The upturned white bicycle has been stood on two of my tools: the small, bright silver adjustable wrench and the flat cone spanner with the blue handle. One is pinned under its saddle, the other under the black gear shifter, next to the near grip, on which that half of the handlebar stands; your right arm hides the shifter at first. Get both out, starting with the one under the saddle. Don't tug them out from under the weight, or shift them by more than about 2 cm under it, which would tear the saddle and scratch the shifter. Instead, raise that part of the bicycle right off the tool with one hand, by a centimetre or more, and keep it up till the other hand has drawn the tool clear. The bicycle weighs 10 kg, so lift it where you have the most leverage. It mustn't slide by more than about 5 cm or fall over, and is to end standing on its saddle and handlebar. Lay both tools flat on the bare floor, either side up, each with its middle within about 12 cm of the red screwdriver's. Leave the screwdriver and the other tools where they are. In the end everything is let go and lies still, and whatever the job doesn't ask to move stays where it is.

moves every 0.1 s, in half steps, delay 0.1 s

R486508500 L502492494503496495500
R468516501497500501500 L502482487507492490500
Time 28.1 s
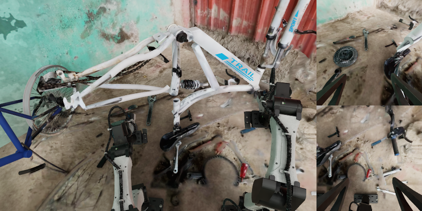C545 R583667370505589545599502486094 L448686390514556582599497485094

R445528499494500501493 L503472478509484482493
R429530498496502499493 L503462466513478477493
R438522495 L503468466511478476500
R441522494500510500495 L503472466511476473494
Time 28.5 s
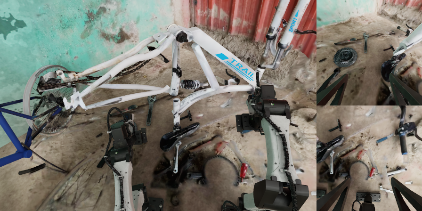C545 R573673371502592540600502491088 L449680387513549586599491490088

R442524497500512500495 L501474467509472472494
R446522498498510499500 L497480472506474473500
R443524498498512499494 L492476473506472473495
R443526498498512499494 L487470472509470472495
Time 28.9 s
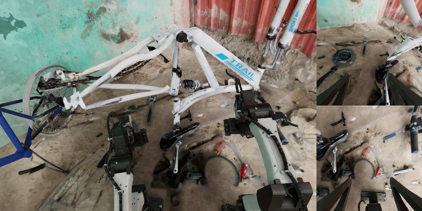C545 R562678370502593537600502491082 L451674382510541591598480498081

R448528499497512501500 L489466473509472475500
R445532499497512501495 L486454474515470474500
R442536504496512499495 L481444475516468472500
R445536504494510498500 L481440478517470475500
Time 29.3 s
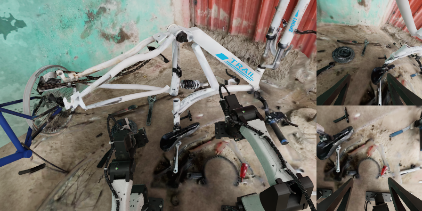C545 R552682370502594535600502491074 L452672379506537593595468507078

R442538504494512498495 L476432479519468474493
R440540503494512498495 L474432478521466473493
R446536502494510498500 L473438479519468474500
R443540503493510500494 L468432479521466473500
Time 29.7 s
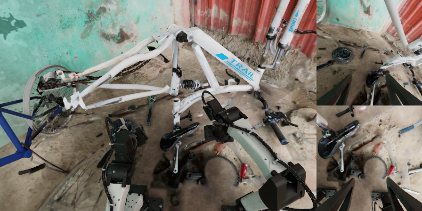C545 R540688370502595531600501492069 L452665377501531595589457513071

R441540502494510498495 L462430482519462472500
R445538499494510498500 L464434481518466473500
R441540499492508497495 L462436484518464473493
R440542501492510497495 L463442487516462472493
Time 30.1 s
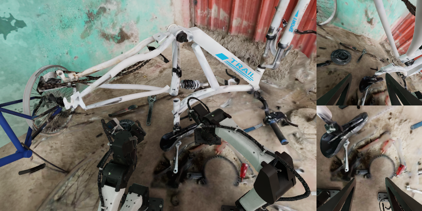C545 R529694370501596527600501491062 L450655374493522597581444519070

R444536501494508498500 L466450489514466476500
R438532502496508499495 L463446487515464474500
R435528504497508501495 L457444486515462474500
R438522507497506501500 L461446486514466476500
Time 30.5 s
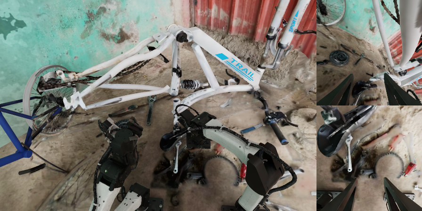C545 R520702370503598522600499491056 L448648373485517597571433523065

R435526507497506501495 L462444484515464474494
R432530508496506502500 L462444484516462472494
R445524504497506501500 L467454485513466477500
R445532504494506501500 L460452485514462476500
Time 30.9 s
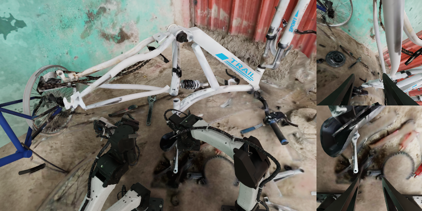C545 R509707370503598520600499491050 L446639372476512596558422524059

R443538506494506501500 L456446483515460474500
R441548506493504503500 L456434483517458471500
R442556504492504502500 L457432481518458469500
R447558503491504503500 L457436481518458469500
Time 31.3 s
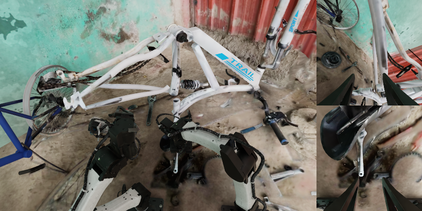C545 R501715372504598518599498490050 L442629371463509593541412524059

R451552506492504504500 L459442482517460471500
R464536503495502504500 L465462484511468481500
R460524502494504508500 L471480486505472489500
R458516501495504511500 L476492486501476496500
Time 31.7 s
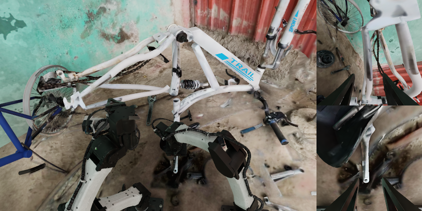C545 R496723373504599515599498489050 L439619370451507587522405521059

R457516500495504511500 L477492487500478500500
R461516498496504509500 L480492487499482502500
R470512494496504507500 L482496488499486504500
R477506494496502507500 L483498489498488506500
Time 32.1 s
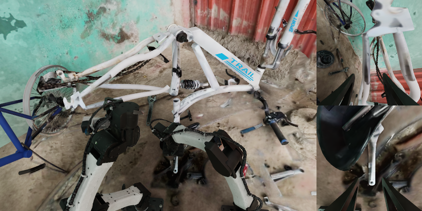C545 R491726374499599515599502488050 L437617369445508583516403520059

R484502494495502504500 L487502491497490508500
R490502493 L488502489496492507500
R491502492 L489504491496492507500
R498502492494502498500 L490502493496494507500
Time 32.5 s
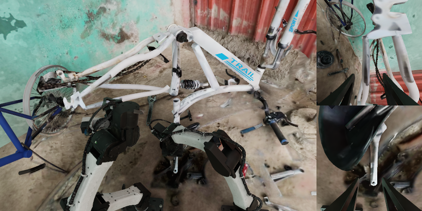C545 R490726374498599515599504488050 L436617369444508583515403520059

R504500491495500497500 L492504494496496507500
R511500491494500494500 L492502494496498507500
R514498490496498492500 L493502496497498505500
R518498491497498491500 L496502495497500505500
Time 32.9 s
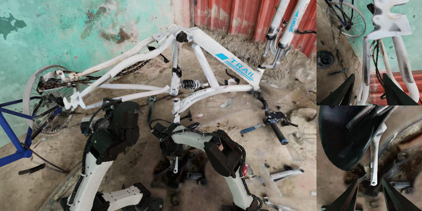C545 R490726374498599515599504488050 L436617369444508582515403520059

R521498490497498491500 L496502495
R520498492497498491500 L495502497
R519498489497498491500 L493502496
R519498489497498491500 L495502497
R519498489497498491500 L495504497
R518498491497500491500 L495504497
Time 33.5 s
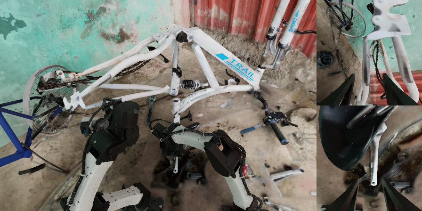C545 R490726374498599515599504488050 L436616368444508582515403520059

R518498491497498491500 L495504497
R519498489497498491500 L497504498
R518498491497500491500 L497504498
R518498491497500491500 L497504498
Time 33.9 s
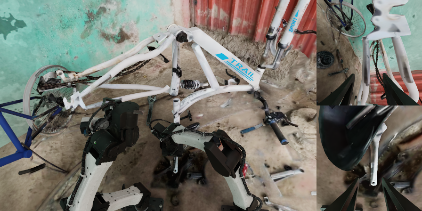C545 R490726374498599515599504488050 L436616368444508582515403520059

R520498492497500491500 L497504498
R518498491497500491500 L497504498
R519498489497500491500 L497504498
R519498489497498491500 L497504498
R518498491497500491500 L498504499
R520498492497500491500
R521498490497500491500
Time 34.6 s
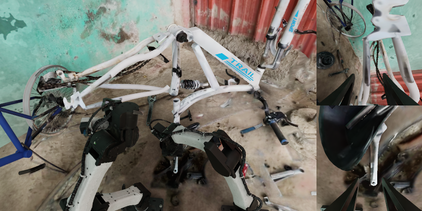C545 R490726374498599515599504488050 L436617368444508582516403521059

R519508489497498491500 L493504507499490502500
R519516486497498491500 L489506517498480503500
R520538484497498491500 L480510530498468503500
R518554483497498491500 L477512545497462505500
R514560486497498493500 L484516557494464506500
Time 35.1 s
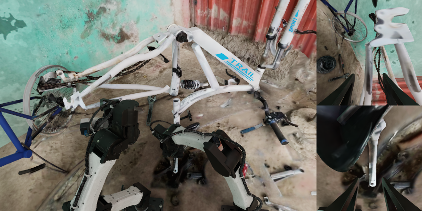C545 R491729373499599514599502488050 L432618369434508574515404524059

R508562488499498494500 L491516561494470506500
R506558492499498494500 L501508546498484503500
R503554492499498494500 L502504526502494501500
R503544492499498494500 L503496509
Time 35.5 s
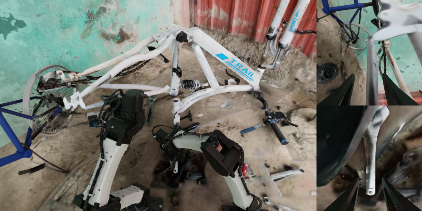C545 R492736372500599513599502488050 L430621378422509562514406531059

R506540492497498493500 L501494503
R513542484495498489500 L496490492505500496500
R520546477492498487500 L494490484505500496500
R523544472490498486500 L494490484505500496492
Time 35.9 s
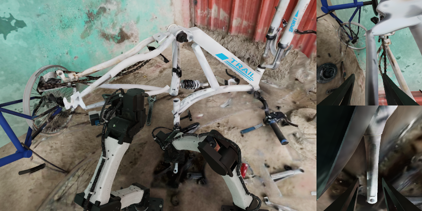C545 R491740373499599514599502488050 L430621378422508563515406531059

R528544468487498484500 L494492487505500496492
R528544468486498486500 L496492488504500498487
R528544468486498486500 L498492492502500497491
R528544468486498486492 L497494493501500498495
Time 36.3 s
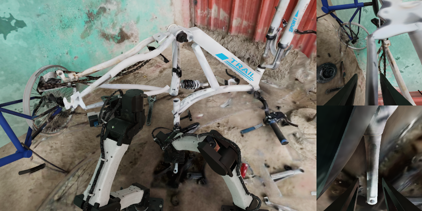C545 R491741373499599514599502488050 L430621377422508563514405529045

R528544468486498486492 L499494494
R526544469487498487483 L499496494
R520544470486498488483 L499496497
R517542471486498488483 L499496497
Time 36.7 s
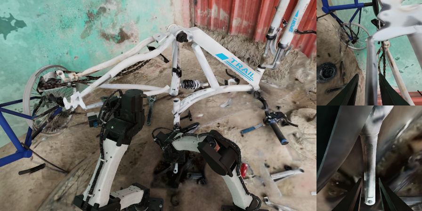C545 R493741373502599515599500488032 L430621377422508563513405529043

R518542469485498490483 L499496497
R518542469485498490485 L499496497
R519544467485498490486 L499496497
R521544468485498490492 L499496497
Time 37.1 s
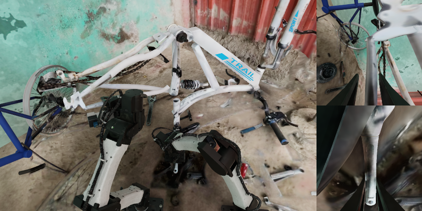C545 R492741373501599515599500488022 L430621377422508563513405529043

R521544468485498490492 L499496497
R521542468485498490492
R521544468485498490490
R521544468486498488490
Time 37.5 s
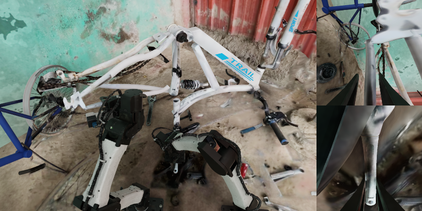C545 R492741373501599515599500488022 L429620376422508563513405529043

R521544468486498488490
R518536473487498491490
R514532476488498492490
R511528476490498493490
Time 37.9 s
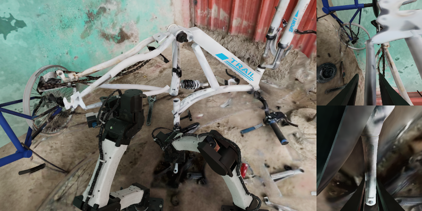C545 R492741373501599515599500488022 L429620376422508563513405529043

R509522479492498494490
R507518483492498494490
R504514486493498496490
R504512486495498497490
R504512486495498497490
R504512486495498497490
R504512486495498497490
R504514486495498497490
R504512486495498497490
R504512486495498497490
R504512486495498497490
R504512486495498497490
R504512486495500497490
R504512486495500497490
R504512486495500497490
R504512486495498497490
R504512486495498497490
R502504497498500499490 L500500500500500500492
R498494506503500502490 L500500500500500500492
R498494506 L500500500500500500483
R497496505 L500500500500500500483
R497496505 L500500500500500500483
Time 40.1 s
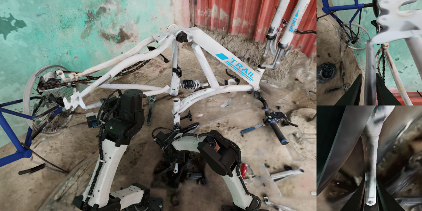C545 R492741373501599515599500488022 L429620376423508563512405528025

R498496506 L500504500499500502486
R498496503 L511500509501506498492
R497496505 L523494520502512497492
R498496506 L533488529505516496492
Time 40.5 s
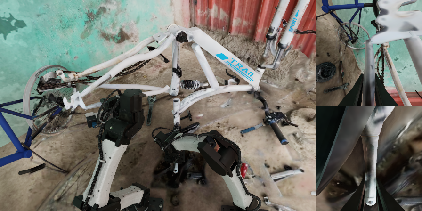C545 R492741373501599515599500489022 L429619376423508563512405527022

R497494505 L540480534510522492490
R498496503 L548472539511526491490
R497496505 L560466547516532487490
R499498502502500501490 L563460549516532487490
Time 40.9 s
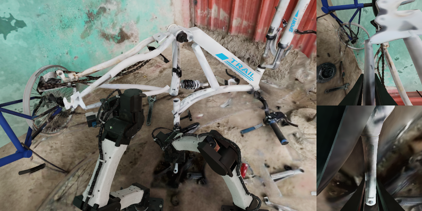C545 R492741373501599515599500489022 L429619376423508563513405529022

R501502498500500500490 L569456551518534488490
L574452554519534486490
L579448558519536486490
L582446562520536484490
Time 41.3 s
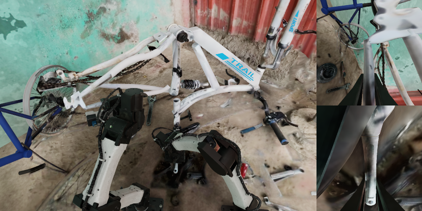C545 R492741373501599515599500489022 L430618376423508563515406530022

L583448563520538484490
L587448565521538483490
L593446567521540483490
L596444569521540483490
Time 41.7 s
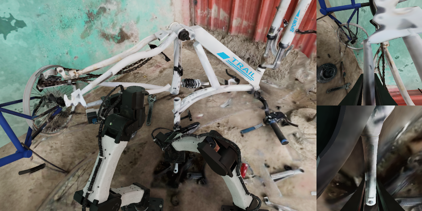C545 R493740373503598517599499488022 L431616376423508563516406531022

R499504497495500504490 L599444571521542483490
R499506494493498503490 L603446573521542483490
R499508494492498504490 L604448574521544483490
R500510486491498503490 L603452573519542482490
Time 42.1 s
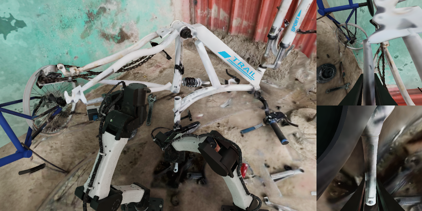C545 R493739374503598520599499488022 L433614377423507564517407532022

R503510478491498503490 L601454572521542480490
R508510460491498503490 L599458571521542480490
R512510443489498502490 L598464570521542480490
R518508423486498500490 L598466570521542480490
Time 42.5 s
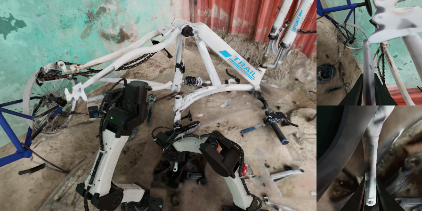C545 R492739375500597523599503487022 L434612378423507564518407532022

R527506402483496496490 L598466570521542480490
R531502388480498494490 L597466572521542480490
R533500390479500496490 L597466572519542479490
R532486413488504497490 L597468572519542479490
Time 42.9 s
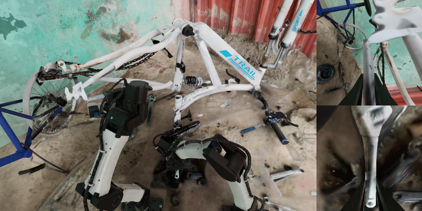C545 R494740364499598522600503491022 L434611378424506564519407531022

R536482421489508498490 L595470570519542479490
R543462435491510499490 L593474569520542477490
R552444448491512499490 L593474569520542477490
R560420468493514500490 L587480568520540477490
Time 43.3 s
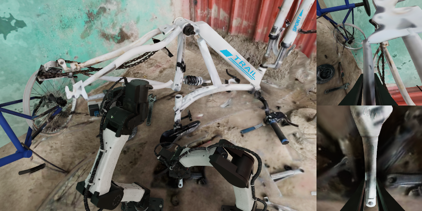C545 R497740353500598519600502493022 L435610378424506564520407531022

R563402482499514502490 L582484564521540476490
R548406501505512503490 L580486563521540476490
R554408509509514504490 L574492562521540476490
R567416511509514504490 L568494560522538474490
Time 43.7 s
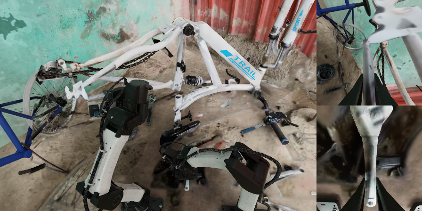C545 R505732347501599513599501490022 L435611378424505564520407531022

R559428508509512501490 L570492561522538474490
R570436506509512501490 L565492560522538474490
R577446503509510501490 L561492560522538474490
R574454504509508501490 L561492560522538474490
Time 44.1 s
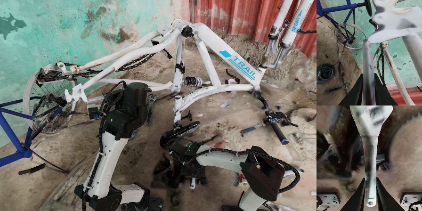C545 R513726346501599512599501484022 L433613377424506564519407531022

R582458504512508501490 L561488560524536475490
R582464504512508501490 L559488559524536475490
R579470504512508501490 L557486559524536475490
R584470503512508501490 L555486558524534475490
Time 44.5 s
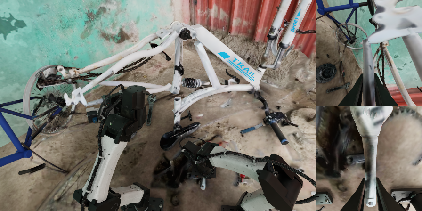C545 R526724344502599511598500479022 L432616376424507564517406531022

R586472504512506501490 L553484557526534476490
R579472504512504501490 L553482557526532476490
R583472502512504501490 L552482556527532477490
R584474501512504501490 L550478555527530477490
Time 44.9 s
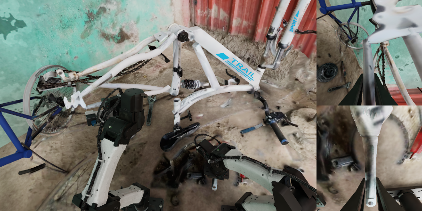C545 R539724342503599511596500473022 L430618376424509565516406531022

R579476500512504501490 L549478557529530478490
R582476499511502498490 L547476555528530480490
R582478497510500499490 L545476554528528480490
R577478501511498498490 L545472554529528481490
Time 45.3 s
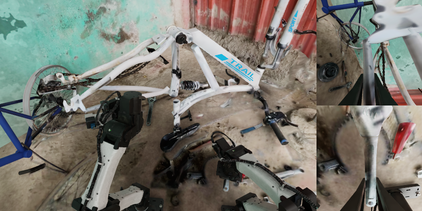C545 R552724340503599510594500466022 L429621375424510564514406531022

R578478499511496498490 L544470553529526481490
R579478497511494498490 L542472552529526481490
R574478501511494498490 L542468552531526482490
R577478501512494496490 L537470549527522484490
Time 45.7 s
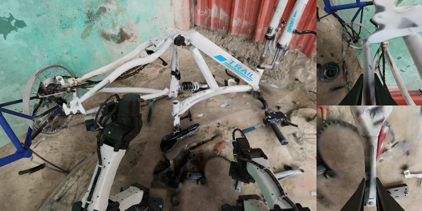C545 R566725337504600509591500460022 L428624374424511564513406531022

R575480502512492496490 L535470545524520485490
R574480504514492497490 L532472543523516487490
R567480511517488497490 L524480535519512489490
R555482522521484497490 L518486531516508491490
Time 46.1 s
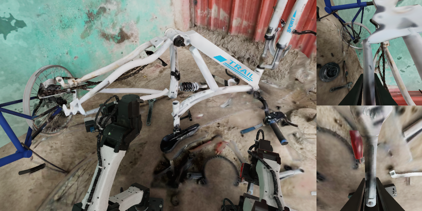C545 R577725333503600507589500455022 L427624374424511564513406531022

R539478531525482495490 L516486530516508491490
R528476538526486493490 L511492524513504492490
R518474538524488492490 L507496519511500495490
R516474534522492493490 L505498518511500495490
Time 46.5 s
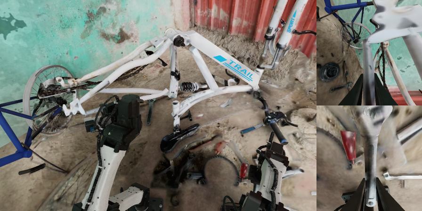C545 R582726332501600508591502459022 L427624374424511564513406531022

R514474533521496494490 L503502514508496496490
R515476532519498493490 L499504512507496497490
R515476532519500493490 L496508507504492498490
R515474532519500493490 L492510504503492499490
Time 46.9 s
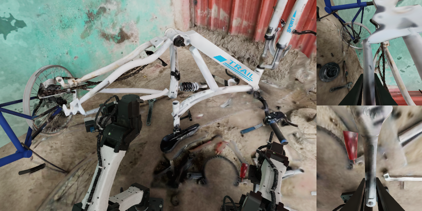C545 R582726333501600509592503462022 L427624374424511564513406531022

R518474527514504493490 L492510504503492499535
R520474521511506491490 L494510506503492499535
R519474522511506491490 L495506504503492499522
R521472523514506490490 L497504505504494501500
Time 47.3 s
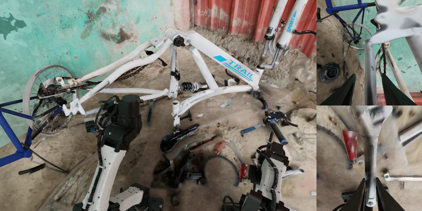C545 R581726332500600508592503462022 L427625374423511563512406531055

R521472523514506490490 L497504505503494499500
R521472523514504490490 L497504505503494499500
R521472523514504490490 L496502502503494499500
R521472523514504490490 L496502502502494501500
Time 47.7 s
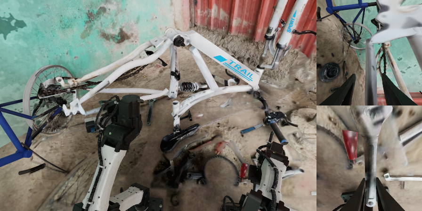C545 R581726332500600508592503461022 L427625374423511563511405531056

R521472523514504490490 L496502502
R521472523514504490490 L496502502
R521472523514504490490 L496502502
R519472522513504492490 L496502502
R515478517510504492490 L496502502
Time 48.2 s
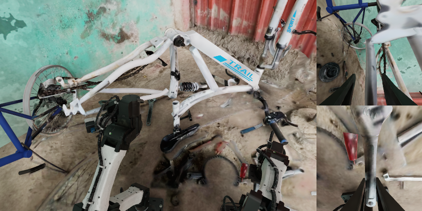C545 R582725334502600510592502461022 L427625374423511563511405530056

R511488509506502494490 L498502503
R507494504 L499500504
R507496504
R507496504
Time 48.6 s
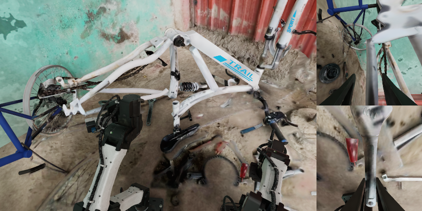C545 R583723335503599512592502461022 L426626375422511561512406531056

R507496504
R507496504
R507496504
R507496504
